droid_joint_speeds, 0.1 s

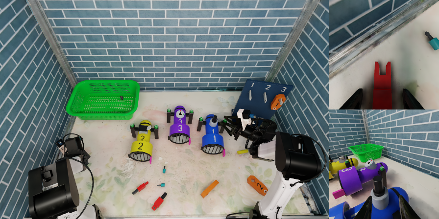R joints -13 112 41 68 -67 0, 420 -241 142, 59 81 -2, 81 -59 -5, 40. L joints 22 90 31 6 -18 -24, 293 477 15, 41 50 -76, 78 -63 1, 56. Camera -106 45 886, 63 0 -78, -1 -100 0

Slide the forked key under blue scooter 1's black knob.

[0.00, -0.02, -0.01, -0.05, 0.00, -0.04, 0.58, 0.00, 0.00, 0.00, 0.00, 0.00, 0.00, 0.41]
